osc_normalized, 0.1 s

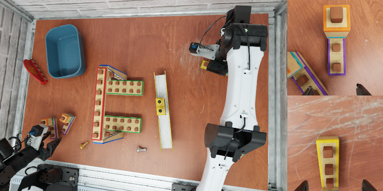R 518 -345 59, 6 -1 -100, 95 -30 6, 68. L 171 313 62, 48 -18 -86, -38 -92 -2, 52. Camera 318 -181 696, 9 17 -98, 7 -98 -17

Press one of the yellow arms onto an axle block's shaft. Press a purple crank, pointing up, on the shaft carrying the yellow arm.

[-0.002, -0.002, -0.010, -0.005, 0.011, -0.001, -0.46, 0.002, 0.001, -0.002, 0.000, 0.000, 0.000, -0.09]
